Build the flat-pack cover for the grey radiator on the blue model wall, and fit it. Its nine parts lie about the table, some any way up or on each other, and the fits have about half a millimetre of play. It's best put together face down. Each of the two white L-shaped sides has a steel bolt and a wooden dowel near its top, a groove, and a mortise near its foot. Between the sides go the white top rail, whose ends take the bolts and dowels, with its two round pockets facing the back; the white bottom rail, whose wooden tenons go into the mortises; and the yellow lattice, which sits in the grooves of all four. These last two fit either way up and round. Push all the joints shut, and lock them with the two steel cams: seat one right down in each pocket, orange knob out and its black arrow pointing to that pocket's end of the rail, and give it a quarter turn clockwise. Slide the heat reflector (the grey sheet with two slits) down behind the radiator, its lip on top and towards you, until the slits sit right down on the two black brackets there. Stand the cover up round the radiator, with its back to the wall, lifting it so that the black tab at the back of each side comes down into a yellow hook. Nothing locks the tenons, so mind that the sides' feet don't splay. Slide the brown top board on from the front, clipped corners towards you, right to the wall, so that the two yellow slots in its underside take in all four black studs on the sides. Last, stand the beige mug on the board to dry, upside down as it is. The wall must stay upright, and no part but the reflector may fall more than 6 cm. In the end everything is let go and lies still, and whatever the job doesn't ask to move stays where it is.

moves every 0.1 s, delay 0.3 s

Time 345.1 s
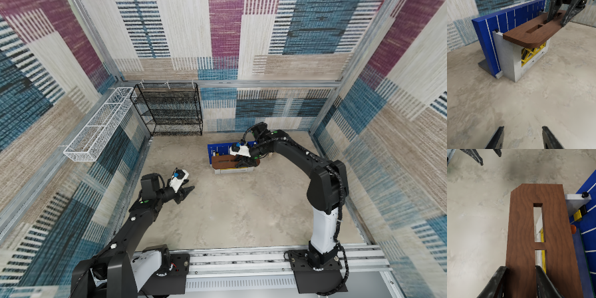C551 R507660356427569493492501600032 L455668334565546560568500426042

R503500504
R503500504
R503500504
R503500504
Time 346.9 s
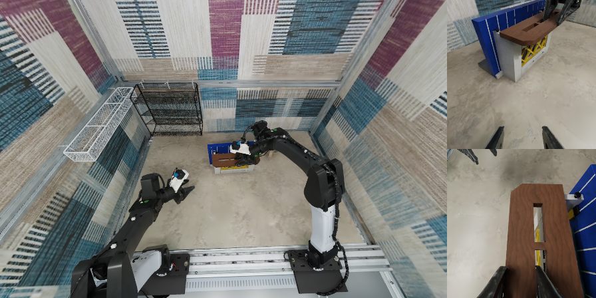C551 R507660359427568493491500600032 L455668334565546560568500426042

R499501506
R499501503
hold
R499502499499500499514
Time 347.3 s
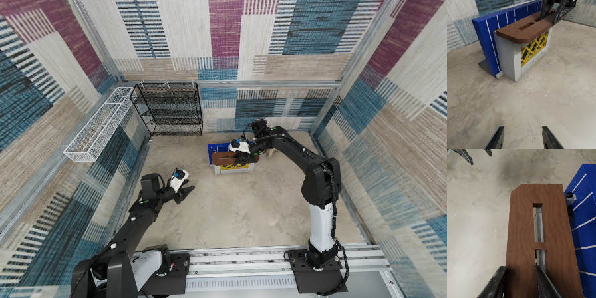C551 R507660362427568494492501600032 L455668334565546560568500426042

hold
R499502499499500499496
R498504497499499499495
R498504497499499499496
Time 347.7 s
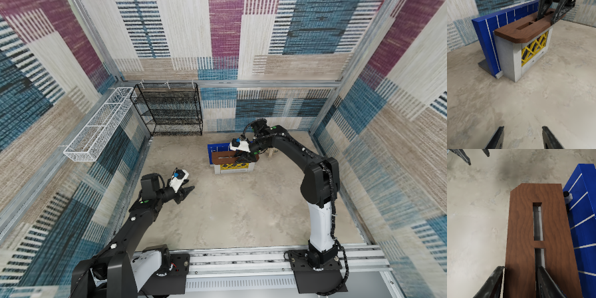C551 R507659363427568494492500600045 L455668334565546560568500426042

R498502497
R498501498
hold
hold
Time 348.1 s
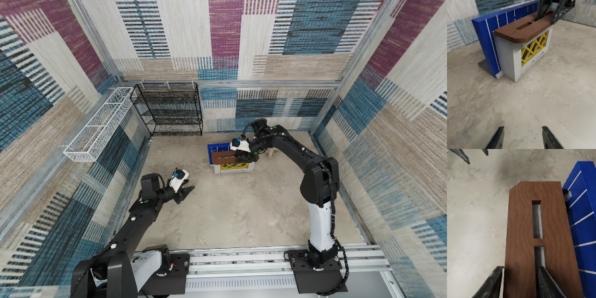C551 R507660363427568494493501600037 L455668334565546560568500426042

hold
R499500501
R499500503
R499500504
R499501505
R500501506
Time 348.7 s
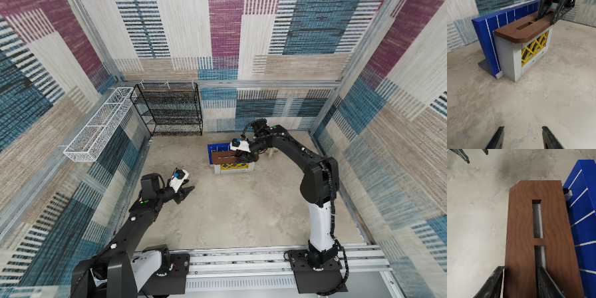C551 R507660363428569494493501600036 L455668334565546560568500426042

R500501506502500501500
R500501507
R500501508
R499501510503501501500
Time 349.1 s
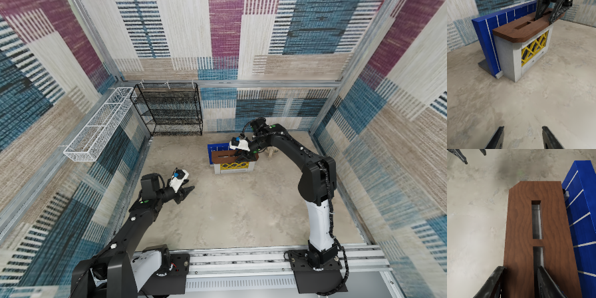C551 R507660364428569493493502600036 L455668334565546560568500426042

R499501510
R500501510
R500501512503501501500
R500501513503502501500
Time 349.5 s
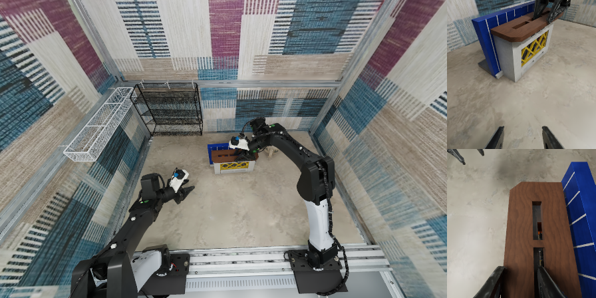C551 R506660365428569494492501600036 L455668334565546560568500426042

R501501513503502501500
R501501512503502501500
R501501511503501501500
R502501509503501501500
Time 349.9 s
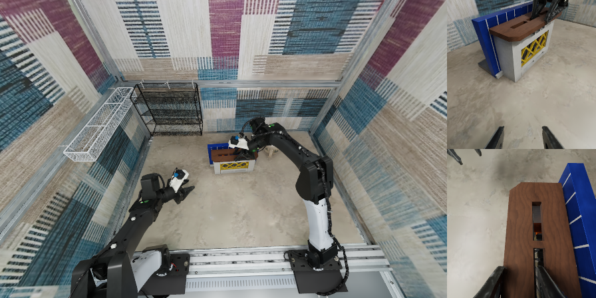C551 R506660366427569494493501600036 L455668334565546560568500426042

R502501509
R502501508
R502501508
R502501507
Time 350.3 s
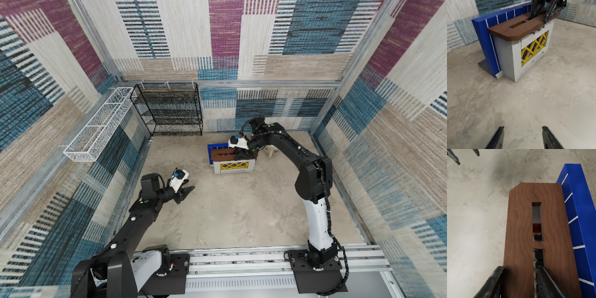C551 R506660367427568495493500600036 L455668334565546560568500426042

R502501507
R502501506
R501501506
R501501506
R501501506
R501501506
R501501506
R501501506
